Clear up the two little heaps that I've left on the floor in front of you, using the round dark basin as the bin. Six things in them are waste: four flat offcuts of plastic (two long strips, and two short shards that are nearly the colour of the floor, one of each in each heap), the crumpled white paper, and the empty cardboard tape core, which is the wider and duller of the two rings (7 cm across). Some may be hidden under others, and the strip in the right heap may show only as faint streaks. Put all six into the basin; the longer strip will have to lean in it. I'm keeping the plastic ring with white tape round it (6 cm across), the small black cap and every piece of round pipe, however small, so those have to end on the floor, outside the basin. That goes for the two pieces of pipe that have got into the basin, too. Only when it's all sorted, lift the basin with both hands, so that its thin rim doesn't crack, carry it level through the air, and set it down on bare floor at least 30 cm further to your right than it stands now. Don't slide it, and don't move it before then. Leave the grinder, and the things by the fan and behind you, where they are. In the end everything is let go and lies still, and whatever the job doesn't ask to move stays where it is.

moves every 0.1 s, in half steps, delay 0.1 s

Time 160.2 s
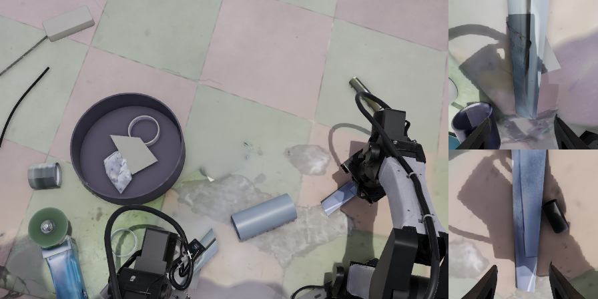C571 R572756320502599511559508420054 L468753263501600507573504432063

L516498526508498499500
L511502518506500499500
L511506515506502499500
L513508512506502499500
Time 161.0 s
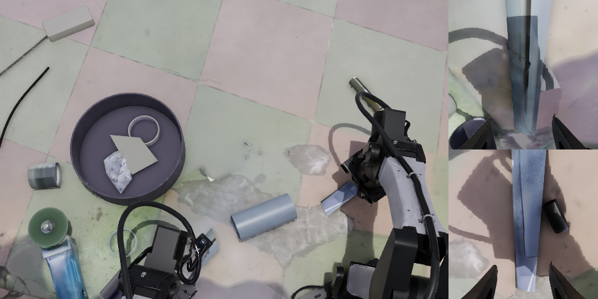C571 R572756320502599511559508420054 L471756267502599511574505433060

L504498505
L504498505
L504498505
L502498504
hold
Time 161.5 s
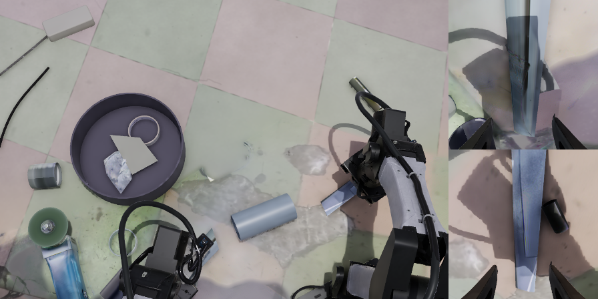C571 R572756320502599511559508420054 L472756267503599511574505433060

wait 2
L498516499496500502500
L497528498490500503500
L496538492486500505500
L496528492490500503500
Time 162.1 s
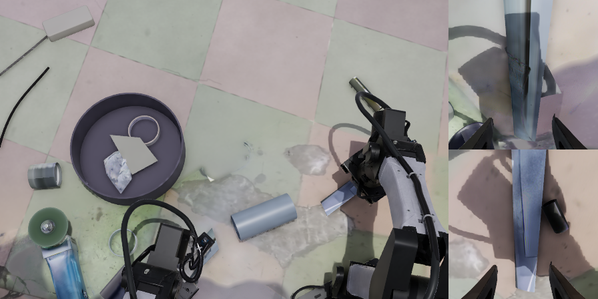C571 R572756320502599511559508420054 L472758267502600509573505432060

L495522494493500502500
L496518495493500502500
L495522494490500503500
L495522494490500503500
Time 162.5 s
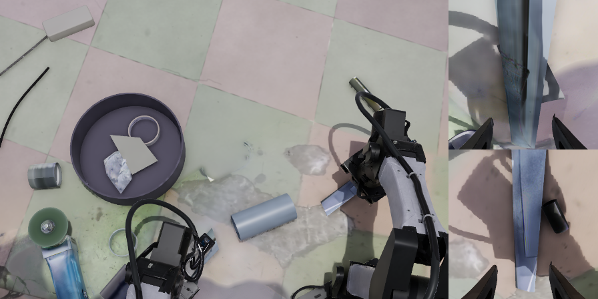C571 R572756320502599511559508420054 L472762267501600505573503432060

L496520495492500504500
L496520495493502502500
L495516496493500502500
L495510496
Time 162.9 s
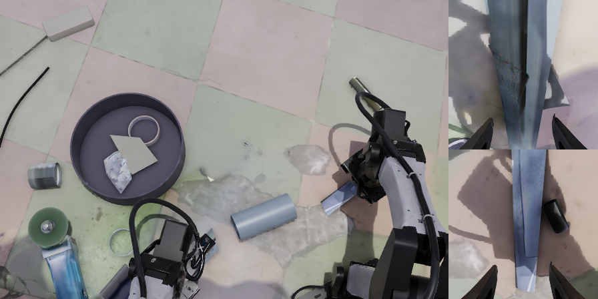C571 R572756320502599511559508420054 L472765266500600501573501432060

L495506496
L497502498
hold
L496502499
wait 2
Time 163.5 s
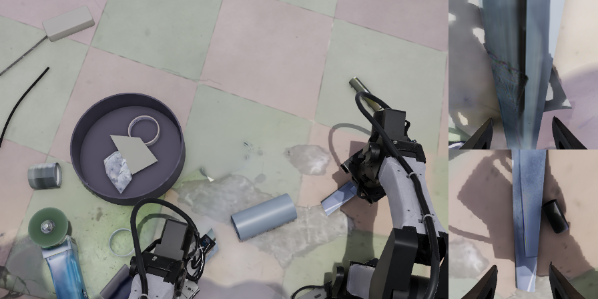C571 R572756320502599511559508420054 L472766266500600500573500432060

hold
hold
L498500499500502500460
L500500500500502500460
L500500500500502500479
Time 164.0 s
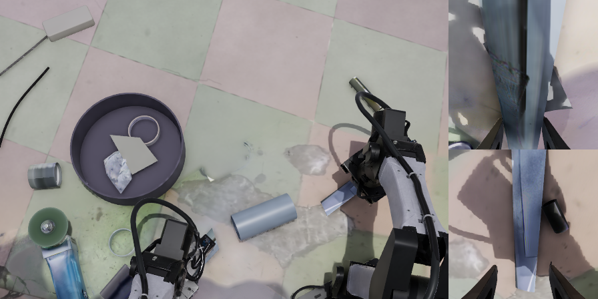C571 R572756320502599511559508420054 L471766266500600500573500432038

L498500499500502500480
L498500499500502500480
L500500500500502500480
hold
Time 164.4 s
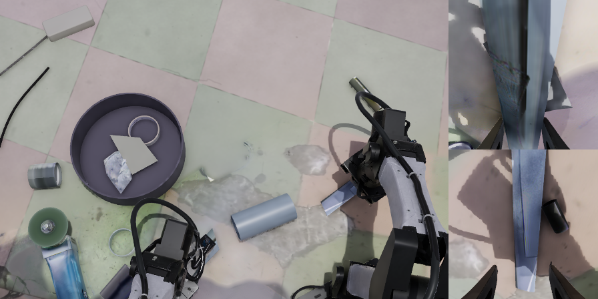C571 R572756320502599511559508420054 L472766266500600500573500432038

hold
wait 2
L496460505514500498490
L495418511528500493490
L481394543529504494490
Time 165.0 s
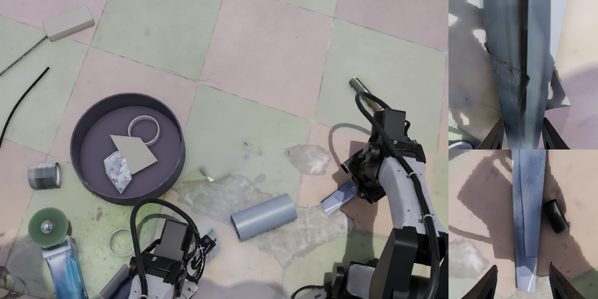C571 R572756320502599511559508420054 L471763266500600502572501431038

L469394574523510499490
L464422593515514503490
L464442597513516502490
L462460586509516504490
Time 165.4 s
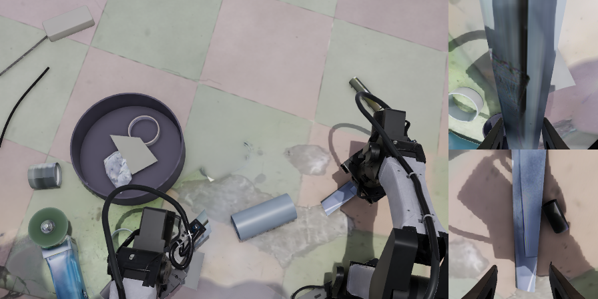C571 R572756320502599511559508420054 L466750275501599511571507430038

L460466585508518503490
L462468589509518504490
L461468591509516504490
L462470586508516503490
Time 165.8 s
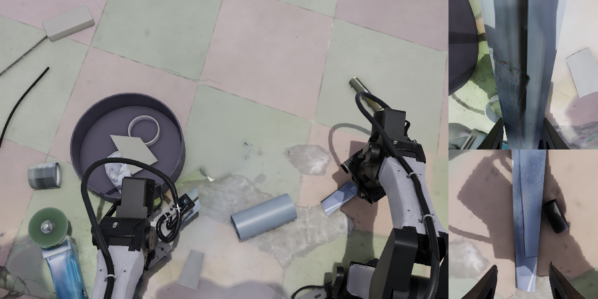C571 R572756320502599511559508420054 L460747288500599513565510425038

L459468587508516503490
L459470587509516504490
L461470588509516504490
L461470588508514503490
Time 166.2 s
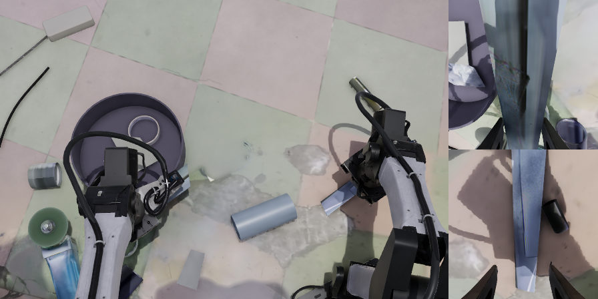C571 R572756320502599511559508420054 L453744301499599515560513421038

L461470588508514503490
L458470588509514504490
L459470587509514504490
L459472587508514503490
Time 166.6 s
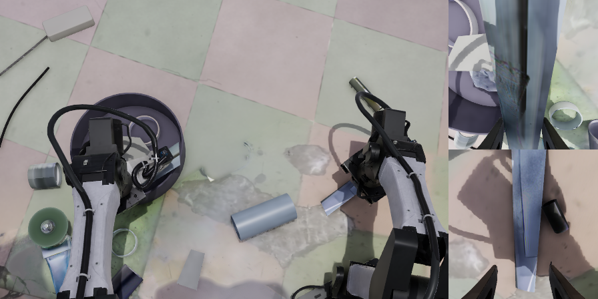C571 R572756320502599511559508420054 L447742314498599516554515417038

L459476584506512505490
L463482577508512503490
L469484566508510503490
L472484556508508503490
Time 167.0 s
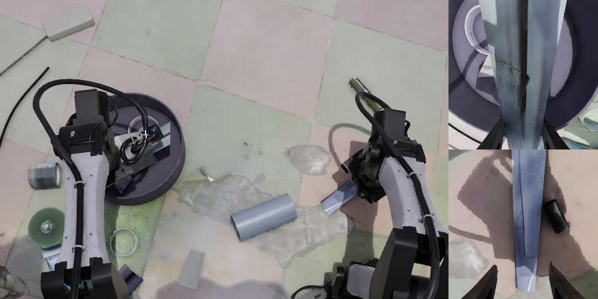C571 R572756320502599511559508420054 L441740327497598518548517414038

L477486545506506502490
L482494534506504502490
L486502527506504502490
L487504521
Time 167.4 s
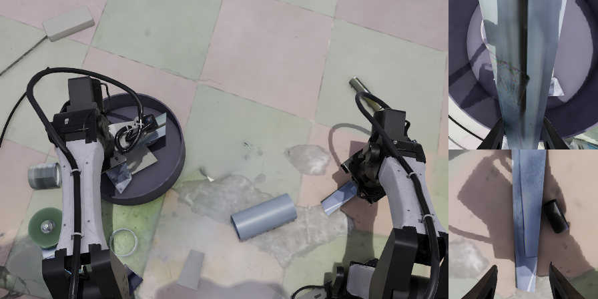C571 R572756320502599511559508420054 L438741332496598518545518413038

L488504523
L487502525506502502490
L486502527506502502490
L486500527508502503490
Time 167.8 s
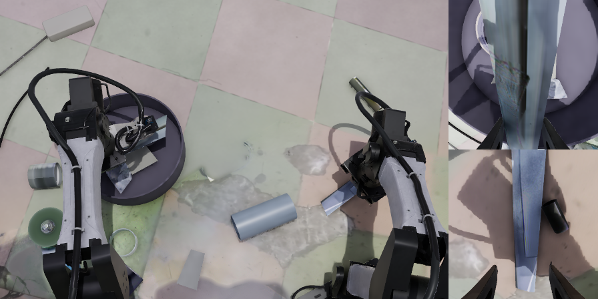C571 R572756320502599511559508420054 L437743333496598517543517411038

L488496523509500501490
L489492519507500500490
L492492514
L492492514
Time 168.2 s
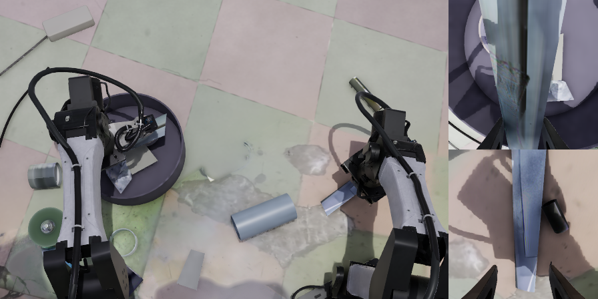C571 R572756320502599511559508420054 L437744334496598518542518411038

L492490514
L492490514
L496492509
L498494506
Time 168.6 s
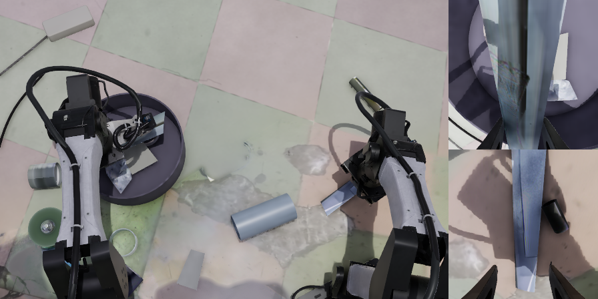C571 R572756320502599511559508420054 L436744336495598520542520411038

L500498503
hold
hold
hold
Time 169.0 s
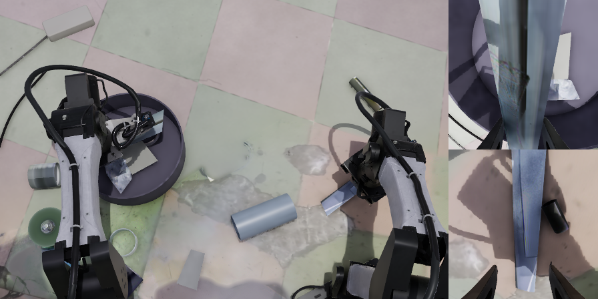C571 R572756320502599511559508420054 L435743336495598521542521412038

L506520502496498499490
L509540504492500497490
L508538503492500497490
L509540501492500497490
L509530501494500498490
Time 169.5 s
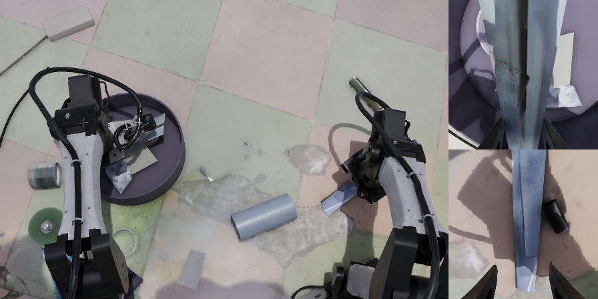C571 R572756320502599511559508420054 L435749336496599517542517411038

L508528503
L506528502496500499490
L507526500
L508526499494500498490
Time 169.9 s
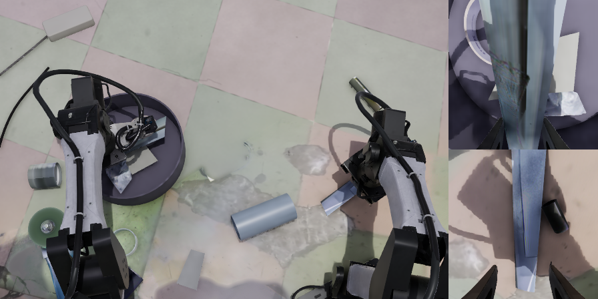C571 R572756320502599511559508420054 L435753336497599514542514410038

L507524498
L507526498
L508522499496500499490
L507518498
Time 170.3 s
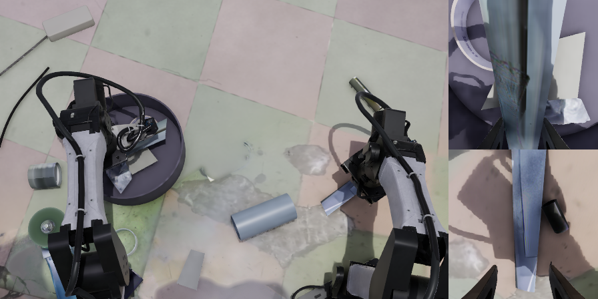C571 R572756320502599511559508420054 L435756337497599513542513410038

L508518496
L508510496
L507506498
L507504498
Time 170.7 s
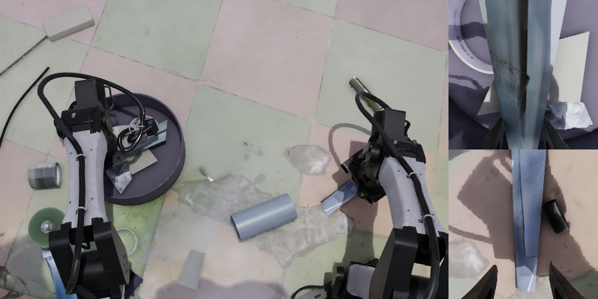C571 R572756320502599511559508420054 L435758337497599512542512410038

L507504498
L505504496
L502504497
L502504497
L502504497
L502504497
L502504497
L502504497
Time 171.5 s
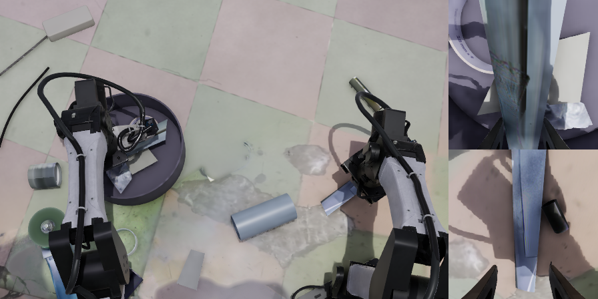C571 R572756320502599511559508420054 L435758336497599512543512410038

L502504497
hold
hold
hold
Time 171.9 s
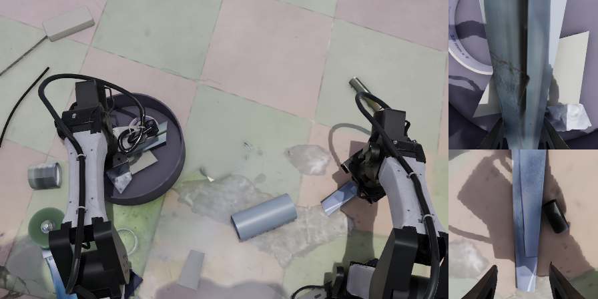C571 R572756320502599511559508420054 L436758336498599511543511410038

hold
L502498501500500500514
L502498501500500500513
L499498502500500500510
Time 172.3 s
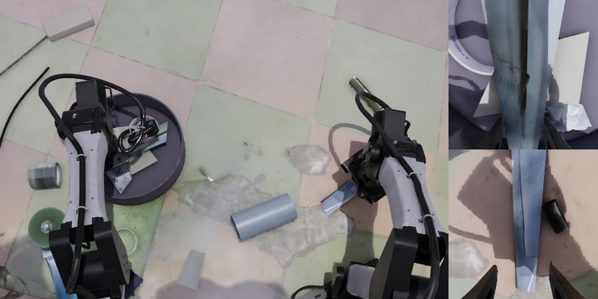C571 R572756320502599511559508420054 L436758336498599511543511410045

hold
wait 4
L502456501507500500500
L502414501516500502500
L511394488514492501500
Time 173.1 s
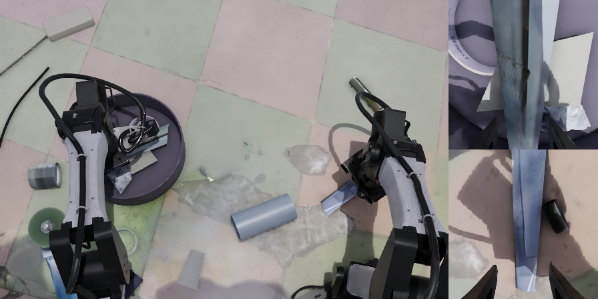C571 R572756320502599511559508420054 L436758336498599510543510410050

L520374480516484499500
L535386462515478496510
L548412448514474495510
L551440433505472494505
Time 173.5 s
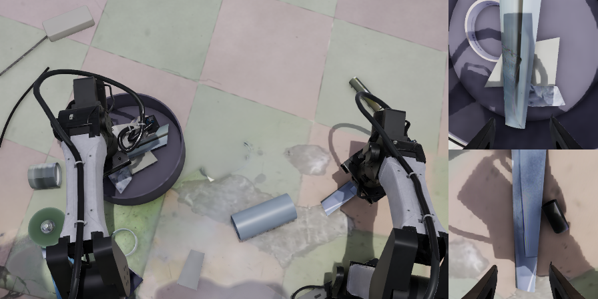C571 R572756320502599511559508420054 L439746331498599513549513414057

L552464432503472492500
L552478429505470494500
L551484426505470494500
L551482426505470494500
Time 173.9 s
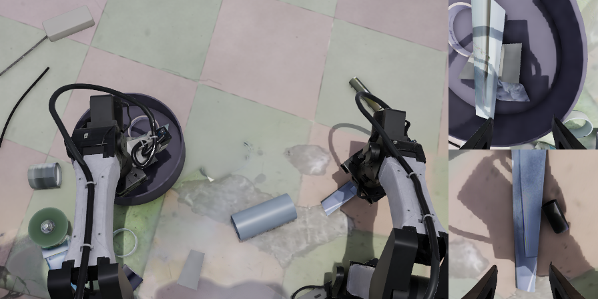C571 R572756320502599511559508420054 L448744320499599512560510420059

L550482428505470494500
L550484428505470494500
L550488428505468494500
L549490427505468494500
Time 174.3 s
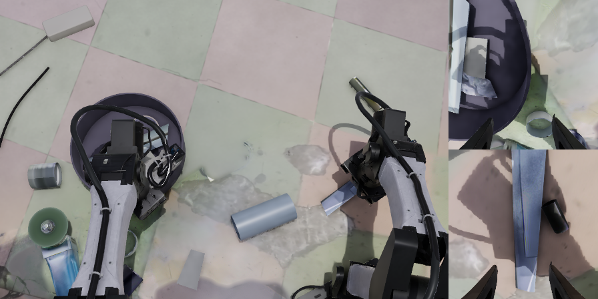C571 R572756320502599511559508420054 L457744308500599511570508429059

L547492428505468494500
L546492427503468492500
L547494425502468494500
L547496428502468494500
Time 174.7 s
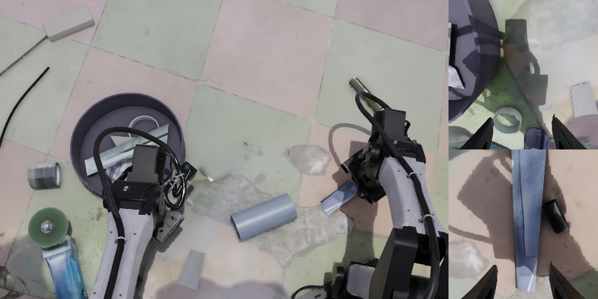C571 R572756320502599511559508420054 L465744297501600510579505439059

L547500428505468494500
L546504427505466494500
L543506427502466494500
L538512438502468494500
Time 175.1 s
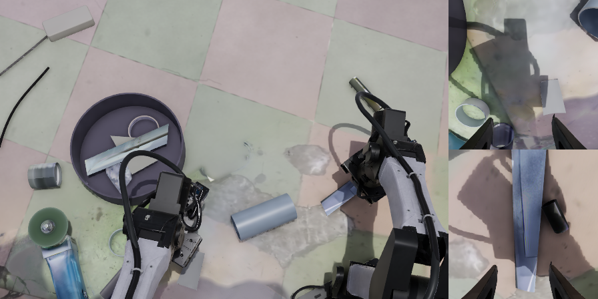C571 R572756320502599511559508420054 L474746285502600509586503449059

L529518450502470497500
L520518455502474497500
L511512468502480497500
L503512480504484498500
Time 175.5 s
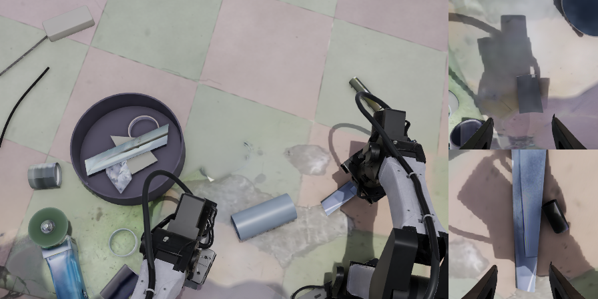C571 R572756320502599511559508420054 L480749277503600508591500459059

L499516487504486498500
L498518486503490500500
L498516486503492500500
L499516487503492500500
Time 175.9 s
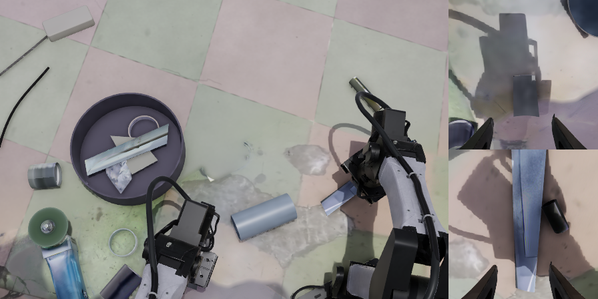C571 R572756320502599511559508420054 L481752276504600509594500465059

L497516488503492500500
L497518488502492501500
L497514488
L497510488
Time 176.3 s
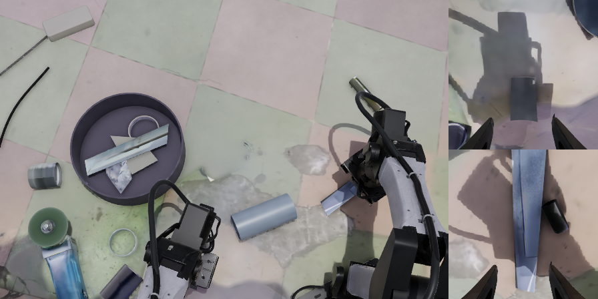C571 R572756320502599511559508420054 L482754275504599510595499469059

L495508489
L494506491
L494506491
L494506491
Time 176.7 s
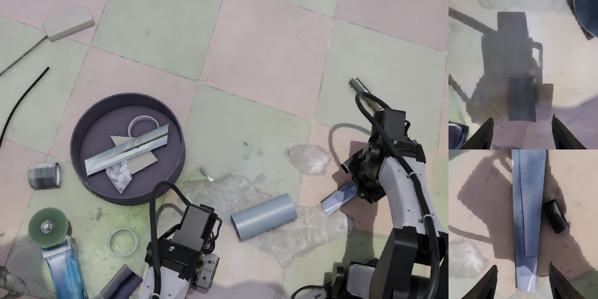C571 R572756320502599511559508420054 L482755275504599510595499470059

L496504492
L497498498
L497494500
L498494503
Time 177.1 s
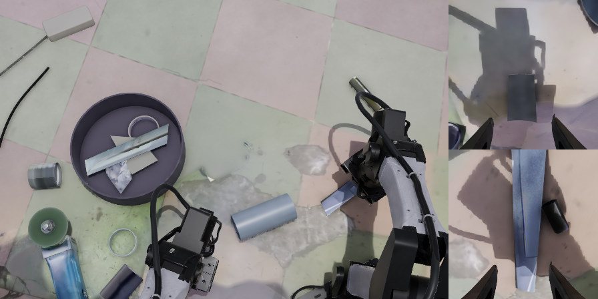C571 R572756320502599511559508420054 L482756274504600509595499470059

L498496503
hold
hold
hold
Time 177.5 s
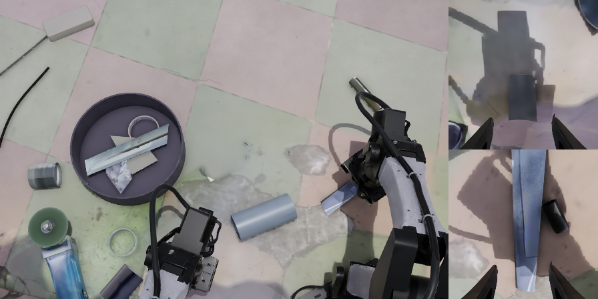C571 R572756320502599511559508420054 L481756274504599510595500470059

R504516505496500499500 L500516500494500501500
R507528508493500500500 L500530500492500501500
R511536508493500500500 L500540497489500505500
R511520505 L498536493488500503500
